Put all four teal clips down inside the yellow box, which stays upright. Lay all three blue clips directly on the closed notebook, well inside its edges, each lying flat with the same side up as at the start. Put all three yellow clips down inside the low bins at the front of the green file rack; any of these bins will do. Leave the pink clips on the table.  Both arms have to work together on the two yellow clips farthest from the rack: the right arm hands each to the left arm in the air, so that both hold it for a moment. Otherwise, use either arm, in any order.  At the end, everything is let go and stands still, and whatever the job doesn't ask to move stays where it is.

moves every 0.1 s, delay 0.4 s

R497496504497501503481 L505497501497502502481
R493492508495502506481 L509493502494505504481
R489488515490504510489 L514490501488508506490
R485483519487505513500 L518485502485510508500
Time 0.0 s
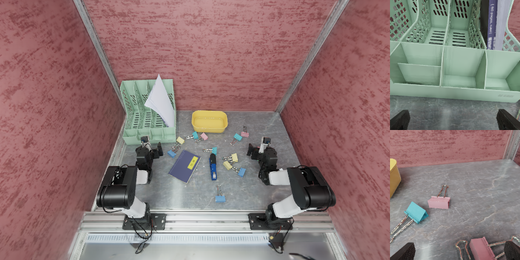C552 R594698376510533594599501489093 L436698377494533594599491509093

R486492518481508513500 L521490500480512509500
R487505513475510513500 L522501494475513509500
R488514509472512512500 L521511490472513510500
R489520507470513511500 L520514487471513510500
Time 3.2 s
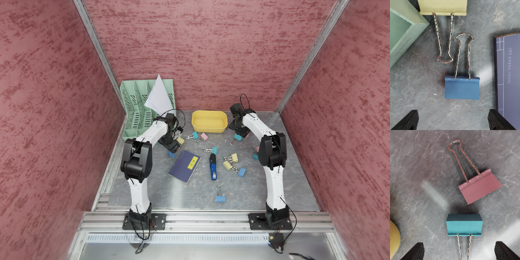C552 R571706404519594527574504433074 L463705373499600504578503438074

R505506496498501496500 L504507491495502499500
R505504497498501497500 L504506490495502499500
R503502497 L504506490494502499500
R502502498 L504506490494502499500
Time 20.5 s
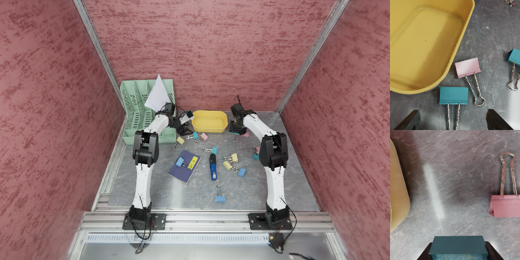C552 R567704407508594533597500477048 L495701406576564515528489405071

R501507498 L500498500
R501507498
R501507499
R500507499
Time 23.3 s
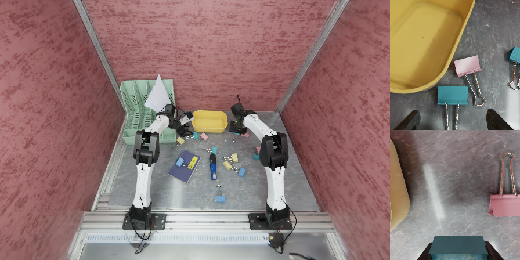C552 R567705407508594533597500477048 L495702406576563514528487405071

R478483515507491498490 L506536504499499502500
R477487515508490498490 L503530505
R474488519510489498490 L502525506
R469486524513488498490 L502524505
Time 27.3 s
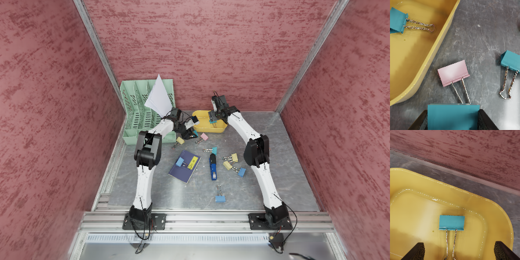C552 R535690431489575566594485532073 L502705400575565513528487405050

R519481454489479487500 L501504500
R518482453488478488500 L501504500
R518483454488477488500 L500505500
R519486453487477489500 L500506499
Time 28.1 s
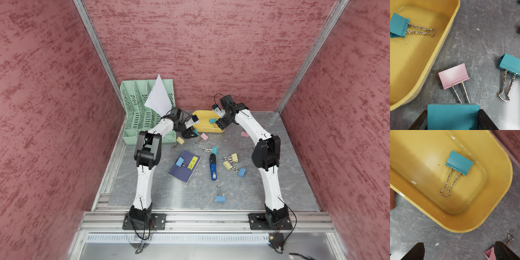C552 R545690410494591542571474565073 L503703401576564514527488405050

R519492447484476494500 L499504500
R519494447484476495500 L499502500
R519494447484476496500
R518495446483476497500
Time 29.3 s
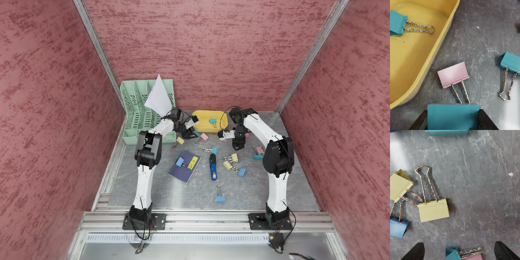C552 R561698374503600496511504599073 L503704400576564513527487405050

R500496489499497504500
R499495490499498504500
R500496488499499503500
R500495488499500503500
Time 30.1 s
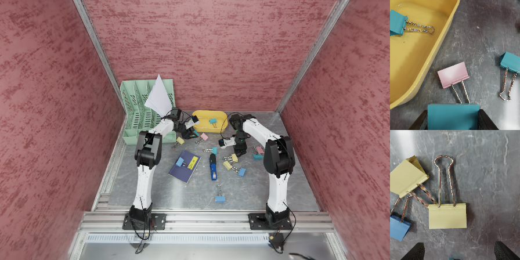C552 R563707368504599489499511599073 L503704400576564513527487405050

R499490490498500503500
R499488490498500503500
R499488489498500503500
R499488489498500503500
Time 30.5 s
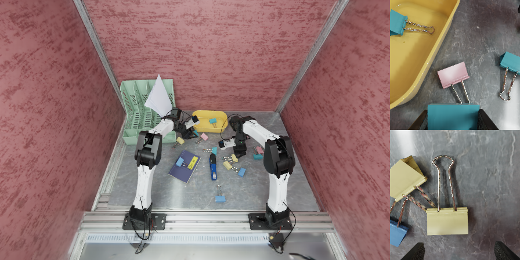C552 R563709368504599489499511599073 L503704400576564513527487405050

R499488489498500503500
R500489489
R501493491
R502497493
R502501495
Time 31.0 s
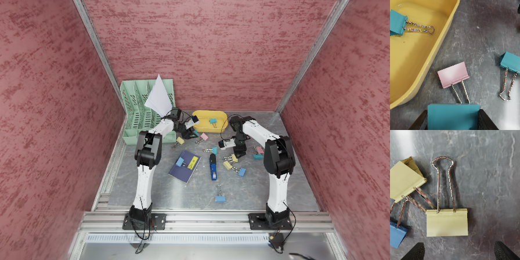C552 R563709368503599490499510599073 L503704400576564513527487405050

R501502497
hold
hold
hold
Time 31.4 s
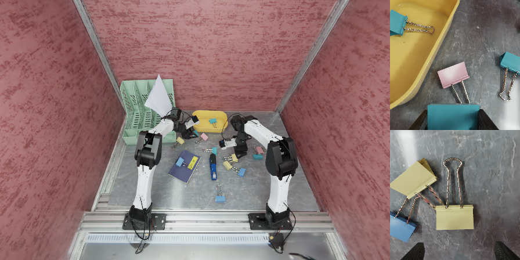C552 R563706366501599488499512599073 L503704400576564513527487405050

R499507500 L502487505501498501490
R499512499 L504474511502496501490
R499522498 L508463518500490503490
R498527500501500501500 L511457524499485505490
R496525503 L516465529498480505490
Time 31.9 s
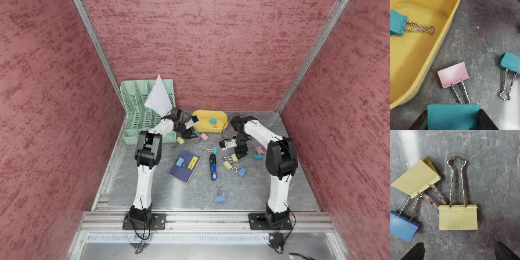C552 R563706365501599487499513599073 L503704400576564513527487405050

R495521507504500502500 L517477533497475505490
R495517508504500502500 L515493535495472504490
R496515507503500501500 L512504537494469503490
R496511506 L510508538495468501490
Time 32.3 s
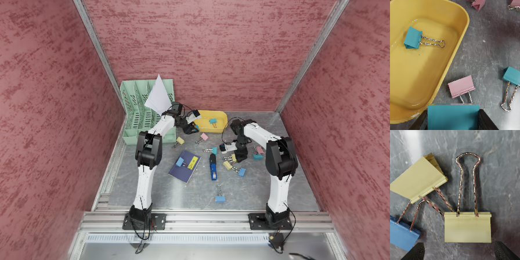C552 R564713362502599484499516599073 L507692407573565521535491407050

R496509506 L510504539498467499490
R496508504 L510497540501467496490
R497507503 L511492542504467494490
R497507503 L511490542505468491490
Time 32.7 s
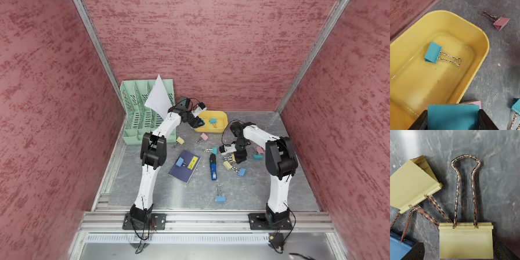C552 R564715363501599487499513599073 L513691415564569534556488418050

R497507502 L511490542506468490490
R498507502 L510491540506469488490
R499507501 L510491540507469487490
R500506500499501500462 L509494538508470486490
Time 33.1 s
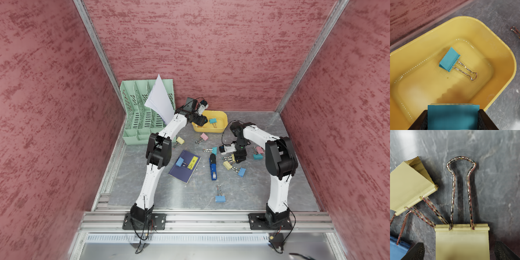C552 R564716363500599488499512599073 L517692422556568547573486434050

R500505499499500500462 L509496538508470485490
R500502499499500500480 L508503536509471483490
R500502499499500500488 L508507536510471482490
R500502499499500500488 L506514531509475483490
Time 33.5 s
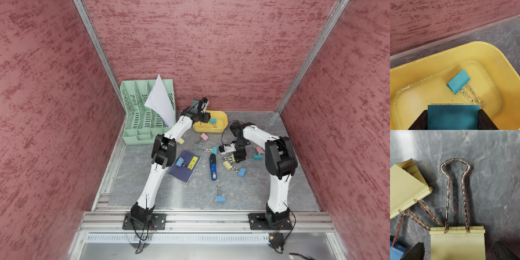C552 R563717364500599489499511599064 L521693430548563561586480453049

R500502499499500500488 L505516528509478485490
R500489500500500500490 L500518520507483489490
R499476501 L497517514506487493490
R500467500 L497508511506490495490
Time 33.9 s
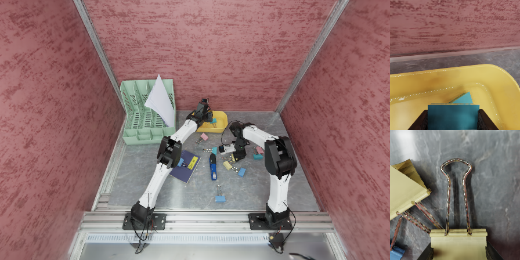C552 R563717364500599489499511599048 L526700438540556573592470473049

R500460500 L498504509506492496490
R500463499 L498503507505494497514
R501467498 L499503505504495498513
R500471500 L498503504503495499510
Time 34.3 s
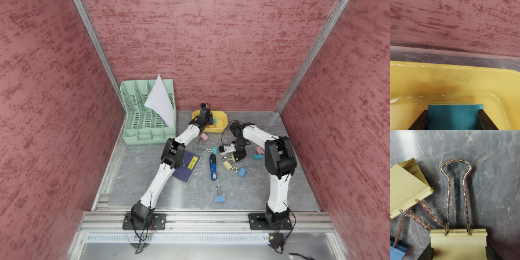C552 R563716364500599487499513599048 L527709442535552578592463484049

R500474501503500501490 L499501504503495499500
R499476502504500501490 L497487501503495499500
R499477503504500501490 L496473497503495499500
R499478504505500501490 L496465495503496499500
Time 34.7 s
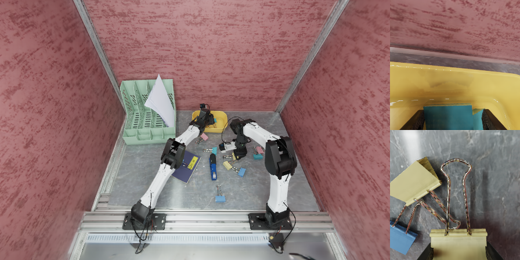C552 R563711363501599485499515599048 L526710443534550580591462485061

R499478505505500501490 L496448494504497499500
R499480504505500501490 L497441493504497499500
R500486503503500501490 L496442493504497499500
R501494500 L496445493504497499500
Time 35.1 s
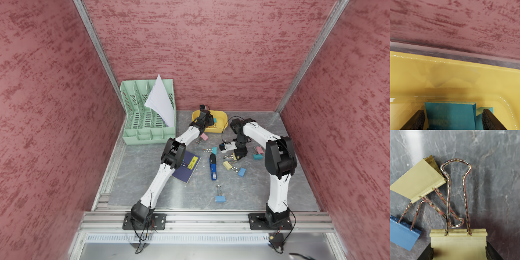C552 R563710363501599484499516599048 L525712441532552579592462488061

L496454494503497499500
R500503499 L496461496503497499500
R500503500 L497464497503497499500
R500503500 L497464498504497499500
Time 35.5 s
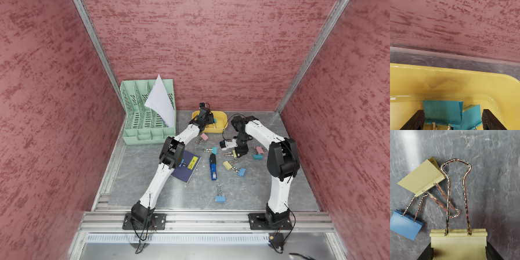C552 R563705364500599488499512599048 L525704440532551580592462487061

R500503500 L498461499504498499500
R500503500 L498456499505498498500
R500503500 L498455500506498498500
R500503500 L499453501507497497500
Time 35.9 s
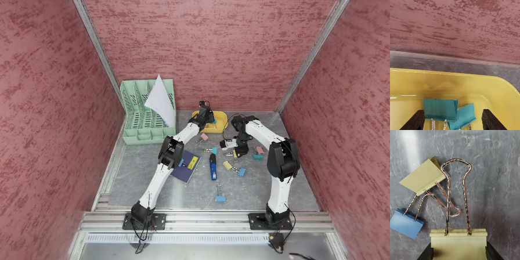C552 R563704364500599488499512599048 L525701438532552579592463488061

R500503500 L499454501507497497500
R500503500 L499457501507497497500
R500503500 L499459501506498497500
R500503500 L499460501506498497500
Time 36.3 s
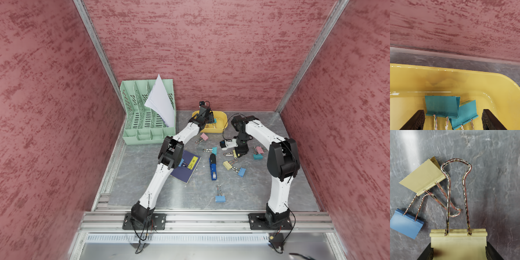C552 R563704364500599488499512599048 L524701438531554578592463488061

R500503500 L499464501506498498500
R500503500 L499474501504498498500
R500502500 L500490501
R500502500 L500502501
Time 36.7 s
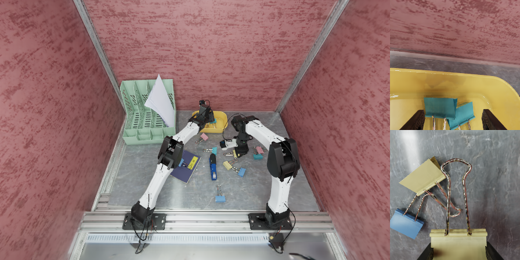C552 R563704364500599488499512599048 L524697438531552580592462488061

R501502500 L500507502
L500507501
L500507501
L500509501
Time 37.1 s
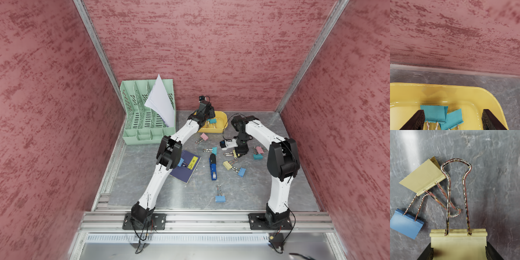C552 R563704364500599488499512599048 L524688438531547582591461488061

L500508501
L500508501
L500510501
L500511500
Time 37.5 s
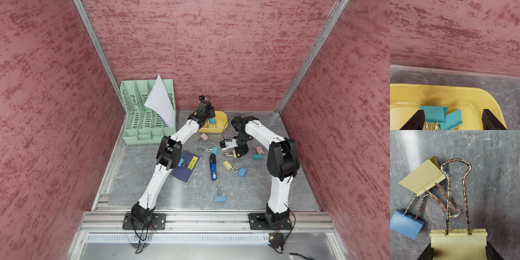C552 R563705364500599488499512599048 L524688438531547583591461488061

L500512500
L500511500
L500509500
L500505500
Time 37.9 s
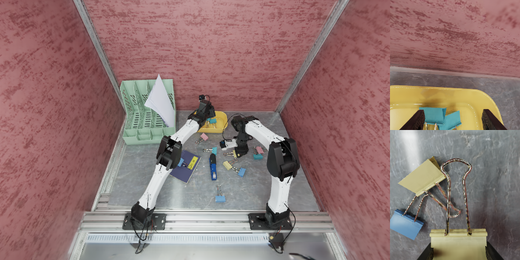C552 R563705364500599488499512599048 L524687439531546583591461488061

hold
hold
L500498500
R493500499498501503490 L494498495501503498481
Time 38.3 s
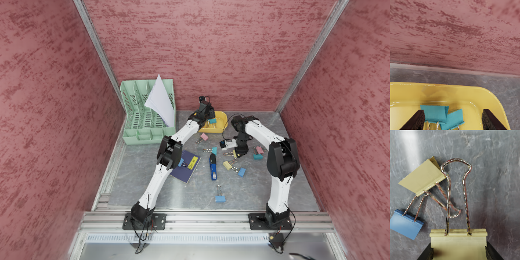C552 R563705364500599488499512599048 L524690438531548582591461488061

R485499498496502505490 L488498490502506496481
R473492498494503512490 L483492477504510494490
R464481500494504518490 L482466471509514490500
R455475500494504523490 L482438470516515486500
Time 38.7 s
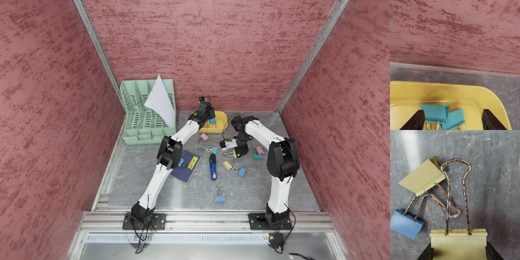C552 R563705364500599488499512599048 L524690438531548582591461488057

R465478498495503519490 L492428484518512487500
R463482495493503520490 L494435481518513487500
R458484496492503522490 L494449474517515488500
R450482500492503526490 L487463461514517489500
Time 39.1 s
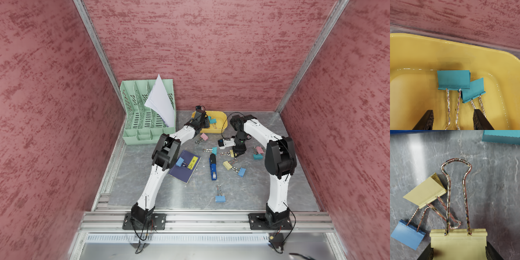C552 R557704365491598484500516599048 L518704428537555575590459485043

R445480502492503529490 L484462461515517489500
R444479502492502530490 L485454462518518488500
R444478501492502530490 L487450460520519488500
R444477502492501531490 L488451458520519488500
